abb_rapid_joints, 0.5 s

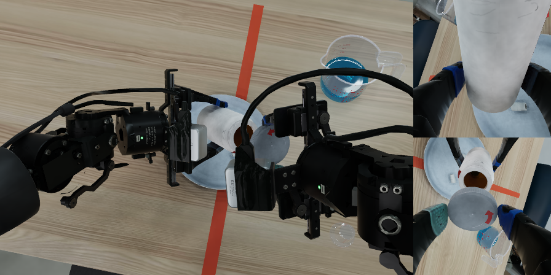R joints 34 57 -71 123 -1 25 -38, 250 -55 189, 48 45 -75, 76 21 61, 50. L joints -26 -25 58 51 19 -10 -36, 316 14 85, 41 -83 -37, -79 -12 -60, 50. Camera 57 -6 656, 38 6 -92, 15 -99 0
T_ROB_R: MoveAbsJ [34.5,56.5,-71.3,123.0,-0.9,24.9,-37.7], vmax, fine, tool0;
T_ROB_R: g_MoveTo 50.1;
T_ROB_L: MoveAbsJ [-25.9,-25.1,57.7,51.1,19.2,-10.5,-36.0], vmax, fine, tool0;
T_ROB_L: g_MoveTo 50.3;

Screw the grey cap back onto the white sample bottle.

T_ROB_R: MoveAbsJ [32.9,54.2,-70.2,121.8,-3.0,25.7,-37.2], vmax, fine, tool0;
T_ROB_R: g_MoveTo 24.6;
T_ROB_L: g_MoveTo 24.7;
